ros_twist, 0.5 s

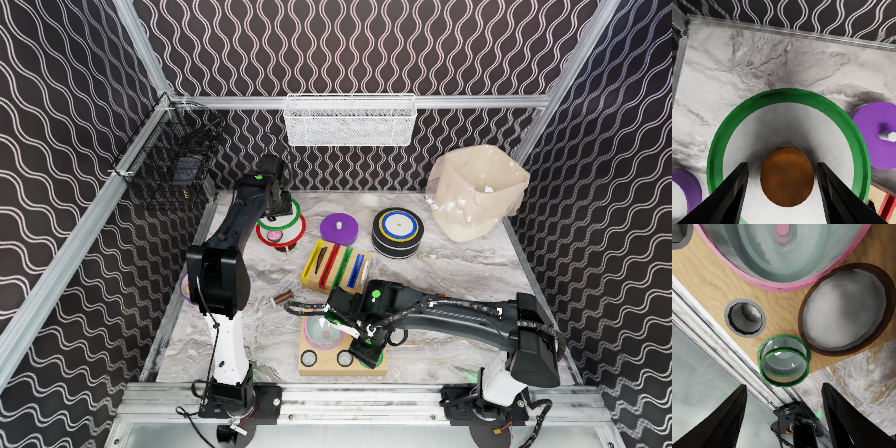R 99 -19 122, -1 -2 -100, 87 -50 1, 66. L 492 254 175, 48 10 -87, 18 -98 -1, 60. Camera -130 56 870, 63 1 -77, 1 -100 -1

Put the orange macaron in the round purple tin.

right_twist: {linear: {x: 0.000, y: 0.000, z: 0.000}, angular: {x: 0.00, y: 0.00, z: 0.00}}
right_gripper: {position: 0.067}
left_twist: {linear: {x: 0.001, y: 0.000, z: 0.000}, angular: {x: 0.00, y: 0.00, z: 0.00}}
left_gripper: {position: 0.061}
